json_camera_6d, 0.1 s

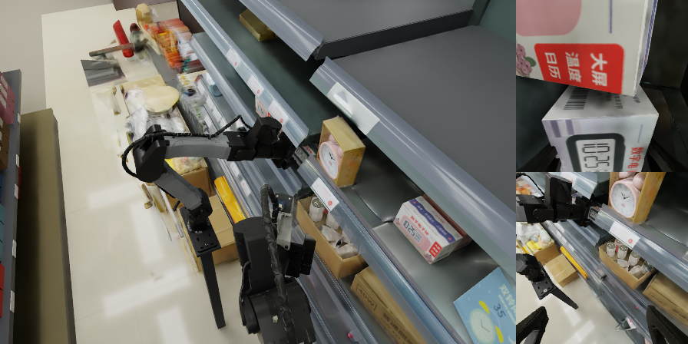R 49 123 680, 24 -28 93, 96 19 -19, 92. L 139 -69 1117, 81 0 59, 39 -75 -54, 72. Camera 823, 0 -68 -73
{"right": {"position": [0.049, 0.123, 0.680], "rotation": [0.121, -0.941, -0.315, 0.963, 0.189, -0.195], "gripper": 0.092}, "left": {"position": [0.139, -0.069, 1.117], "rotation": [-0.439, -0.663, 0.607, 0.390, -0.749, -0.535], "gripper": 0.072}}

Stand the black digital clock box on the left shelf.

{"right": {"position": [0.049, 0.123, 0.680], "rotation": [0.121, -0.941, -0.316, 0.962, 0.189, -0.196], "gripper": 0.093}, "left": {"position": [0.138, -0.065, 1.128], "rotation": [-0.462, -0.661, 0.592, 0.391, -0.751, -0.533], "gripper": 0.058}}
